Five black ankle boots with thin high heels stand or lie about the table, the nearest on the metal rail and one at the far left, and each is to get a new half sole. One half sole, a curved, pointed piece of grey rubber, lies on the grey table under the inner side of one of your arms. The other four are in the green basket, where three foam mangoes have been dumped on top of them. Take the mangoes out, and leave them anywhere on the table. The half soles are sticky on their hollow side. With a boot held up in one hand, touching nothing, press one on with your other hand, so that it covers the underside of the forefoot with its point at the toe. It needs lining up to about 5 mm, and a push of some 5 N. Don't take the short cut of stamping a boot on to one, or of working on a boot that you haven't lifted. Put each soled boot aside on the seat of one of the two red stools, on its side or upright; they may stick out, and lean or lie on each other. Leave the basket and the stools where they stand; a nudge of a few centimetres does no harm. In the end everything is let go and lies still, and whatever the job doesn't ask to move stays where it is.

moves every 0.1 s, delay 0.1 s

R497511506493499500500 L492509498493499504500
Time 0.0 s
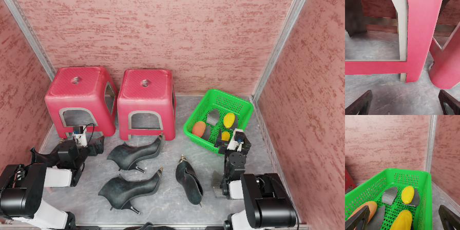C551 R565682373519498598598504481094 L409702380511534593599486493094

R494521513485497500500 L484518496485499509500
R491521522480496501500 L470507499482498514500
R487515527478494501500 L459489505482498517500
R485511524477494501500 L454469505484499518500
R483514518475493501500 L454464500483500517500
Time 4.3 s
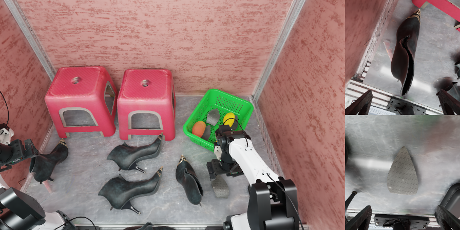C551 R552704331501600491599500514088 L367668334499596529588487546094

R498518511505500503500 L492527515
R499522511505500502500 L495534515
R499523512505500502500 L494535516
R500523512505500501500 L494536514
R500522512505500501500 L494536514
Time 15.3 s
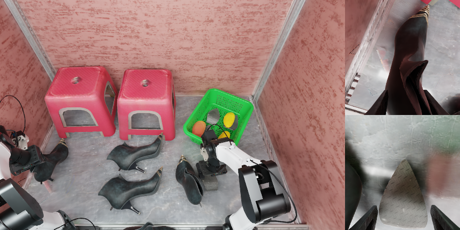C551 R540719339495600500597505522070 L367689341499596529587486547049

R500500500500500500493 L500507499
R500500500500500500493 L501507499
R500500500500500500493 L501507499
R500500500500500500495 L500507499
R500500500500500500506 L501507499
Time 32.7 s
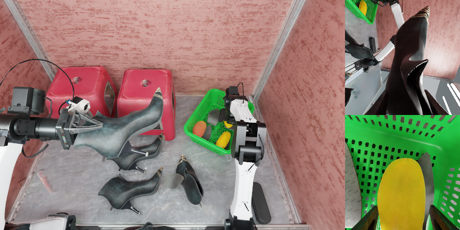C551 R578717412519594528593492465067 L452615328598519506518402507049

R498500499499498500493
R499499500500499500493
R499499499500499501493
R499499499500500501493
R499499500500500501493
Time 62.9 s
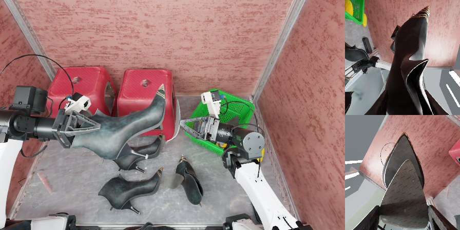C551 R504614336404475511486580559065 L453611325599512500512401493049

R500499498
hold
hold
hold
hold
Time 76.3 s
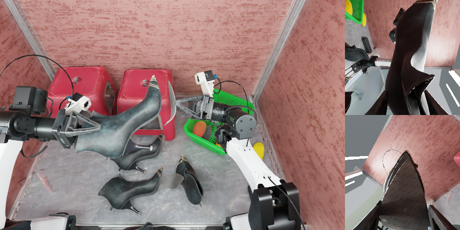C551 R501607348404472502480576561065 L453611325599512500512401492049

R492494503503496500500
R491495502503496499500
R490496502503496499500
R489498501503496499500
R488499501502496499500
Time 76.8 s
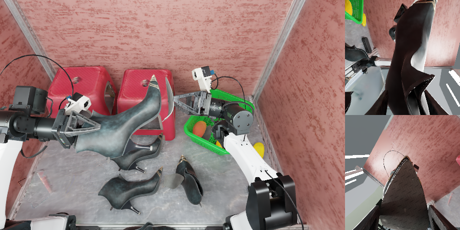C551 R499605350404472500478575562065 L453611325599512500512401492049

R488500502502497499500
R487500502502498499500
R487500502
R487499503
R487498503
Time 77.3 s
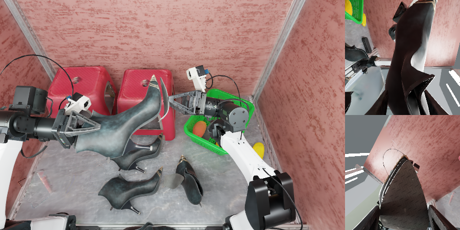C551 R495606350404473497477576561065 L453611325599512500512401492049

R487496502
R487496501
R488497501
R488496500 L501499498
R488496499 L501498498
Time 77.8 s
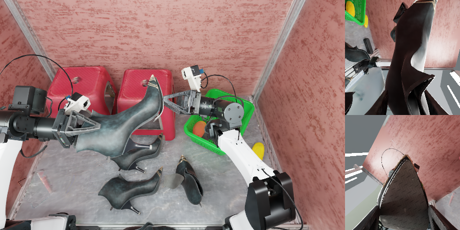C551 R492606351404473497477575562065 L452611325599513501513401493049

R486495497 L501498498
R486495494 L501499498
R485495492502497499500 L501499498
R486496491502497498500 L501499498
R483496491502497499500 L501499498
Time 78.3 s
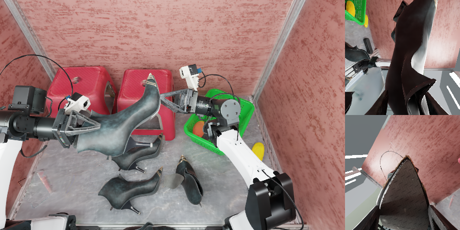C551 R490605352404472500478575562065 L452611325599513501513401493049

R482497490502496499500 L501500498
R500500500500500500500
R500500500500500500500
L501502501
R498501498 L501502500
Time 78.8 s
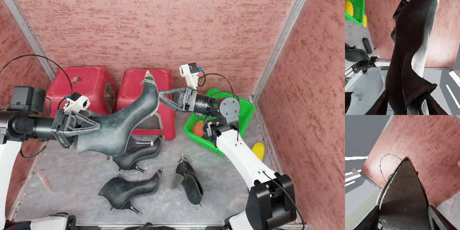C551 R489604352404470502478575563065 L452610325599512501512401492049

R501501497500499500516 L500502500
R503501496501498500516
R505502496501498500522
R507502495502498500513 L499502501
R507504497502499499509 L499502501
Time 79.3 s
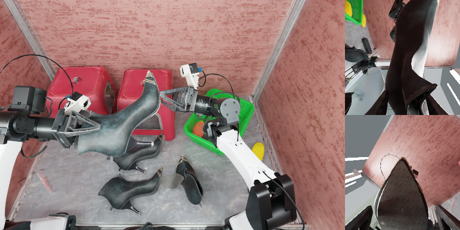C551 R490604352405470502477575562092 L453610324599512500511401490049

R505505497 L499502502
R502503496 L499502501
R501502495
R501502495
R501502496
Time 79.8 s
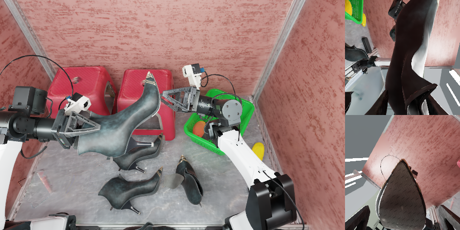C551 R491604353405470503478576561093 L453611324599512500512401492049

R501502496
R500502497
R500502498
R500502499
R500502500
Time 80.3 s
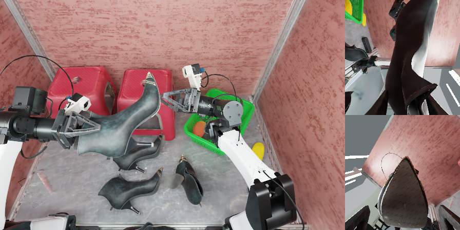C551 R492604351404471501478574563093 L453611324599512500512401492049

hold
hold
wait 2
R508500495500498501500
R516499488502496501500
R528504496498498501500
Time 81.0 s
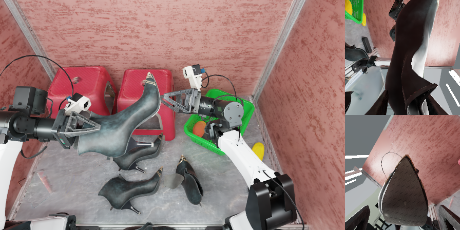C551 R493605351404471500477575563093 L453611324599512500512401492049

R534508506494500501500
R535511543483509504500 L498509517499493507490
R532512576474517507500 L497517533499487514490
R527511594471522509500 L492523554498478520490
R525507602471527509500 L488525569497472522490
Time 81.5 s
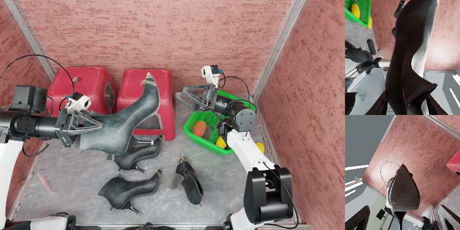C551 R507609363406469515481582553093 L452614329598519505519402494049

R526510600474530506496 L483519579498467521490
R527517597475533502500 L479511583500464519490
R529532592475534497500 L475499583504461514490
R531545587475534492500 L472490583506459511490
R533557577474532486500 L468481583508457507490
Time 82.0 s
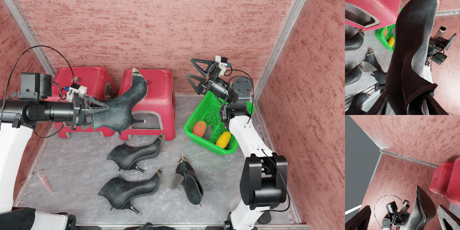C551 R517616400422478558493596527090 L446626358580545539542411518049

R534564568473531482500 L465473584510455504490
R536570552473528477495 L461466583513454500490
R536575540472526473495 L458460581516453497490
R538580524471522469495 L456453577519453493490
R539582514469518466500 L454446574521453491490
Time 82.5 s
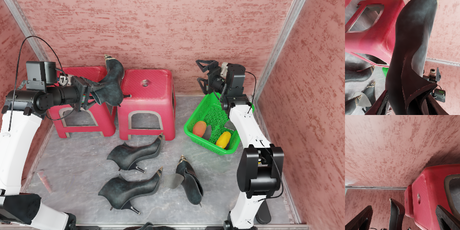C551 R528636418443513581517599496085 L436627382555550567535414536049

R541582498467513463500 L453440569524453488490
R541581486466510462500 L452436565526453486490
R541576470465504461500 L451435558529454483490
R541572460463500461500 L451434554530454481490
R541563451463495462500 L451435549533455479490
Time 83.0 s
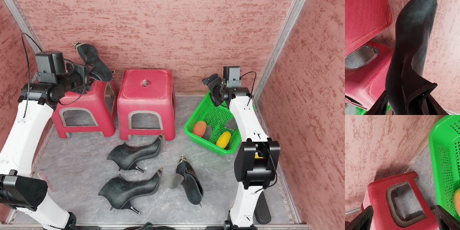C551 R542663417471562573550575456084 L423624405521541589509409540049

R540556444462492463500 L451436545535456477490
R539548437461488464500 L456448542536459477490
R538541434460486466500 L460458540537462477490
R537535438462484469500 L474484536530472483490
R536531443464483472500 L486509531521481489490
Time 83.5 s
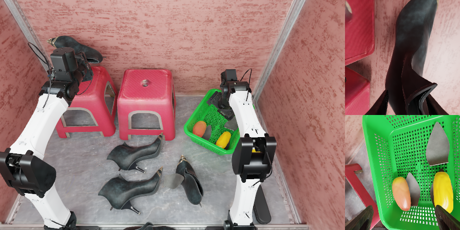C551 R556681396502594533578519440084 L411624425486520597477404516049

R526532462474486480500 L492515520515487493490
R518534479484490487500 L493510511512490495490
R510531485489494492500 L492490503514491496490
R506528486491496495500 L490474500516491497490
R504514493495498497500 L489469499515491497490
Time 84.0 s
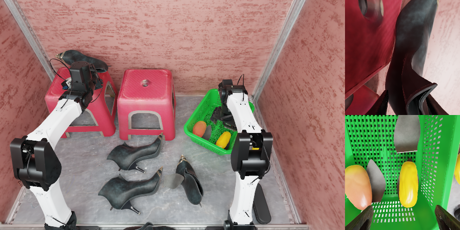C551 R562692386514598512585495448084 L412643430484524596474405519049

R502506498497498498500 L488468498514491497490
R502501500498498498500 L488467497513491497490
R502501499498498498500 L489467497513491497490
R502501499498498498500 L489467497513491497490
R502502499 L489467497513491497490
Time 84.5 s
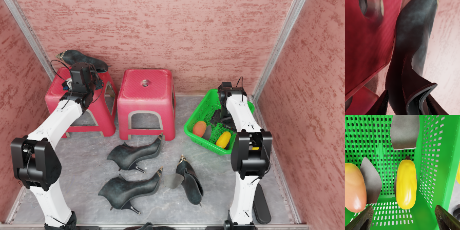C551 R563694385515598510585493449084 L412643431483522596474405518049

R501502499 L489468497512492498490
L491470498511493498490
L494473497510495499490
L497477497508497499490
L499482498506499499490
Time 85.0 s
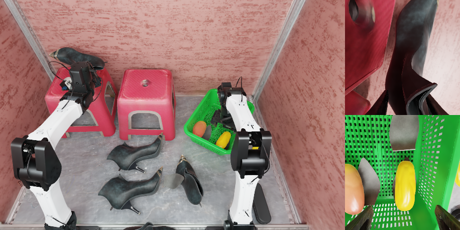C551 R563695385516598510586491450084 L409639431477516596471405509049

L500487497503500500490
L501491498
L501495499
L501498500
hold
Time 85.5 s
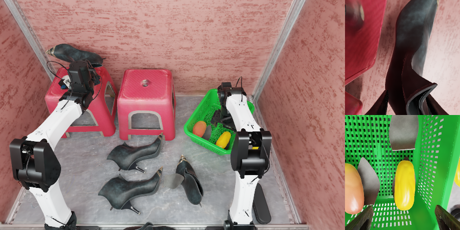C551 R563695385516598509586491450084 L409635430476512596471405505049

hold
hold
hold
hold
hold
L501503500
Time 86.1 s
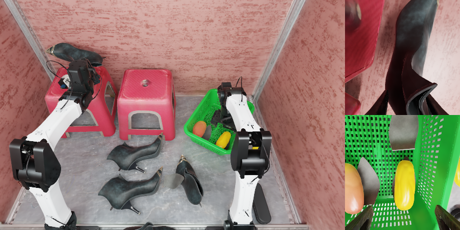C551 R563695385516598509586491450084 L409634430476511596471405504048

L500503500
L500503500
hold
hold
hold
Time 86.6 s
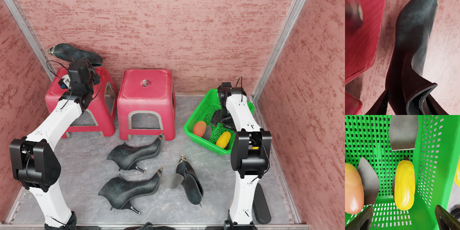C551 R563695385516598509586491450084 L409635430476512596471404505048

hold
R500503501502503500500 L501501501501500499490
R499506502504505500500 L501502501502500499490
R499516500504505500500 L502509502
R498524497504504500500 L504515503503500499490
R498526499505502500500 L504523503
R498522503507501500500 L503530502
R498519507508501500500 L502529502500500499490
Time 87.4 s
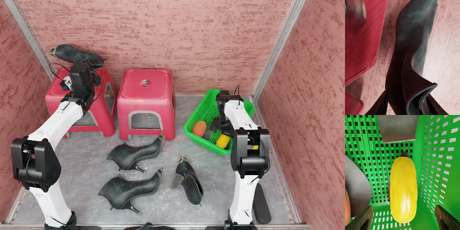C551 R563706382516599505584489447084 L410638430477511597471404504048

R498519507507501500500 L501527502
R497517505506500500500 L500521502500500499490
R498517502504500500500 L500520502
R498514499 L500517502499500500514
R497511498501500500500 L500515502500499500508
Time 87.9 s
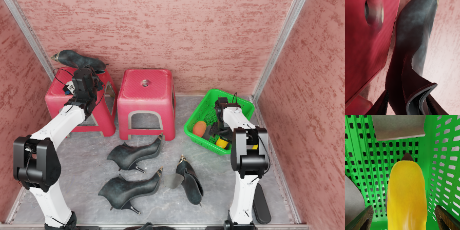C551 R564715382516598508584490446084 L410643430477512597471404505049

R497507498 L500519502495500502513
R497504498 L501531500488501504500
R497504498 L502537500481501506520
R497504498 L501537500477502508517
R497504497 L502536500476502508519
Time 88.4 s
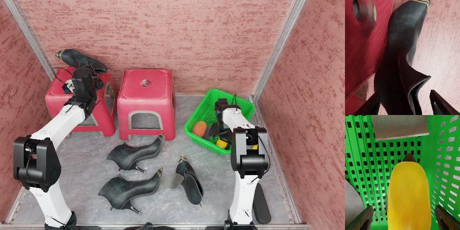C551 R564716382516598508584491446084 L410641430477511597475403505074

R498503497 L502540499474502509511
R499501498 L502547500472502509506
R500499500 L502552500470502510500
L503555502471502509500
R500498500 L503560504471502509500
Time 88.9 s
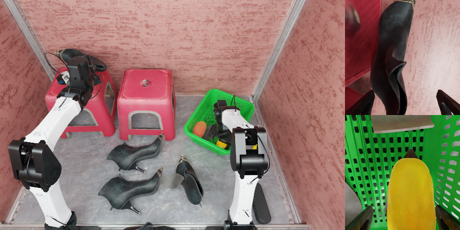C551 R563718382516598508584491446084 L411633429478519596484403515089

R500498500 L505558499476501507500
R500498500 L506553493481500504500
R500498500 L507552484483500502500
R500498500 L506549476485499502500
R500498500 L505544470486498501500
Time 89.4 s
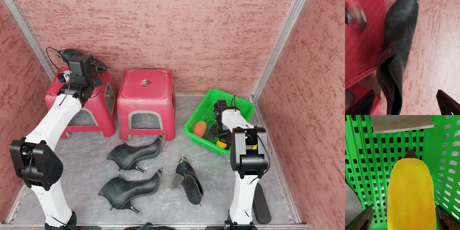C551 R563718382516598508584491446084 L414637426479528594490404526089

R500498500 L503538470488498501500
R500498500 L503539474489498501500
R500498500 L502544478488497501500
R500498500 L501548485487497501500
R500498500 L500549490487498501500
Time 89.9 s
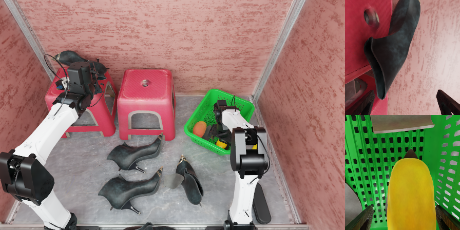C551 R563718382516598508584491446084 L416635416480527594491404526089

R500498500 L498547494487498500500
L498545496487497500500
L498543497487497500500
L498543497487497500500
L498543497487498500500
L498543498487498500500
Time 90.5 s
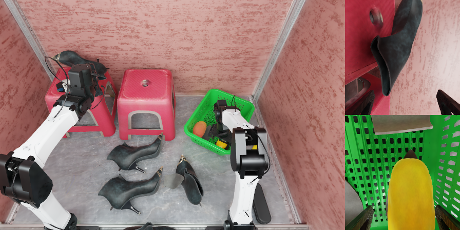C551 R563717382516598509584491446084 L417637415480528594490404526089

L498542498488498501500
L498535498489498501500
L499526500492499501500
L500517501495500501500
L500511502
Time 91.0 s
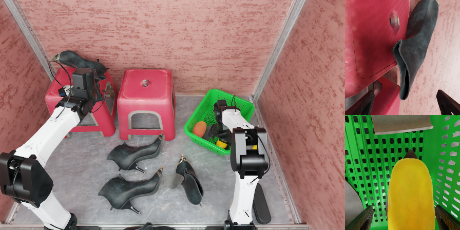C551 R563717382516598509584491446084 L416645414478536591490407535089

L500506501
L500501501
hold
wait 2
R500500501500500500495
R500500501500500500495
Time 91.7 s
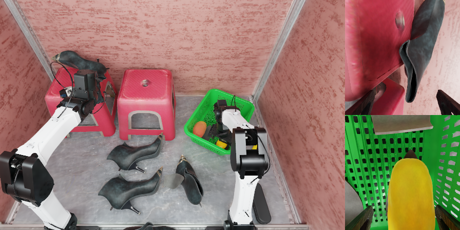C551 R563717382516598509584491446081 L416647414478538590490407537089

R500500501500500500493
R500500501500500500493
R500500501500500500493
R500500501500500500493
R500500501500500500493
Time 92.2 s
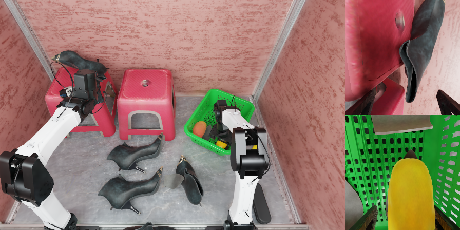C551 R563717382516598509584491446069 L416647414478538590490407537089

R500500501500500500493
R500500501500500500493
R500500501500500500493
R500500501500500500493
R500500501500500500493
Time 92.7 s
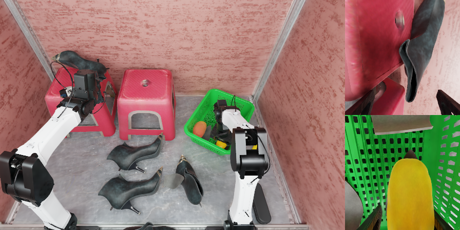C551 R563717382516598509584491446058 L416647414478538590491407537089

R500500501500500500493
R500501500500500500493
R500501499500500500493
R500501499500500500493
R500501499500500500493
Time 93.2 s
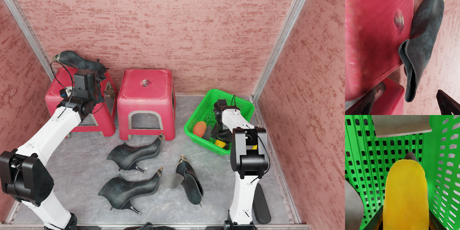C551 R563717382517598509584491446047 L416647414478538590491407536089

R499501499500500500493
R500501499500500500495
R500501499500500500506
hold
R500501498
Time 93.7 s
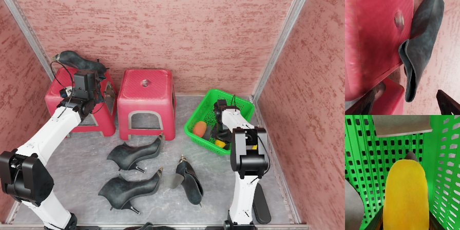C551 R563717382517598509584491446046 L416647414478538590491407536089

R500501498
R500501498
R500501498
R500501498
R500501498
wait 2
R500493493496500500500
R500484487493500500500
R500466485493500500500
R500449487494500500500
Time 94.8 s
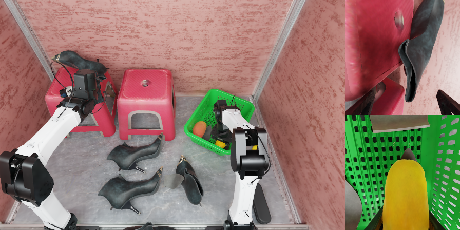C551 R563716380517598506584489446046 L416647414478538590491407536089

R502434495499503499500
R505426497501505499500
R517431492505519498500
R529438486508532498500
R539458474507543498500
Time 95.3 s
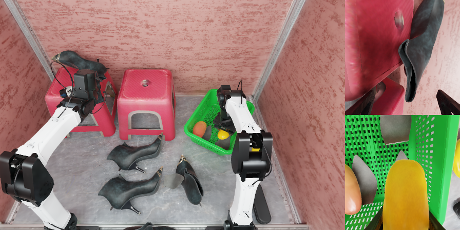C551 R564694381517598508579491440046 L416647414478538590491407536089

R545471469507549499500
R542486466505551499500
R538497463503551500500
R533507462502551500500
R530512463502551500500
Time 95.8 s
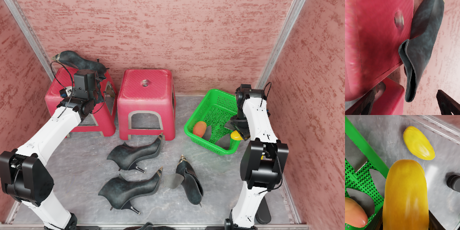C551 R578686369521598502532495405046 L416647414478538590491407536089

R526521468504551501500
R522528476506550501500
R515541485505537502500
R508551492503524503500
R504549500503512502500
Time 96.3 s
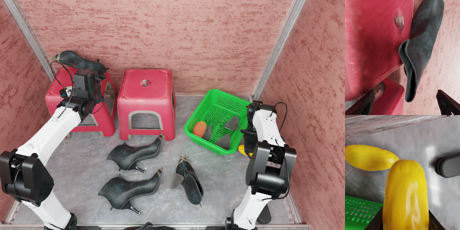C551 R586701353517598488475492404046 L416647414478538590491407536089

R503544505503506501500
R504537507503504500500
R503534504501503501500
R503526501499502501500
R502519499498502501500
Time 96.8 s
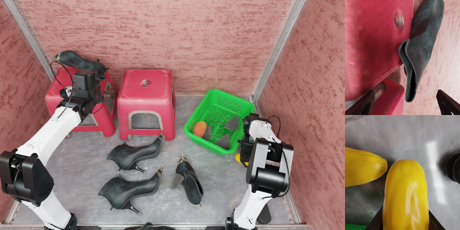C551 R586715352516598488471493405046 L416647414478538590491407536089

R502512499498501501535
R502509499498501501535
R502507499498501501520
R502507499498501501500
R502506498497501501500
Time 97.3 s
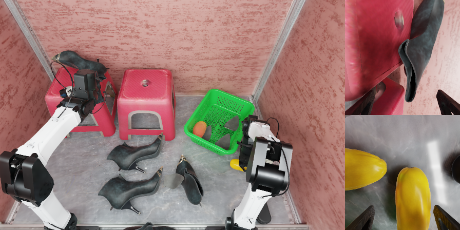C551 R586716352516598488471493405080 L416647414478538590491407536089

R502506497497501501500
R502505498497501501500
R502502499
hold
R500498501
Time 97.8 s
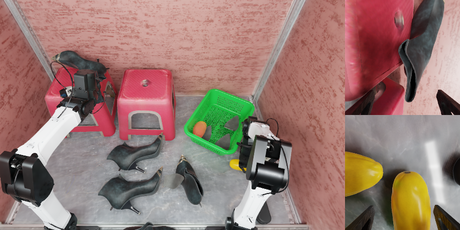C551 R586719352515598486470490405080 L416647414478538590491407536089

R500497501
R500497501
R500498501
hold
hold
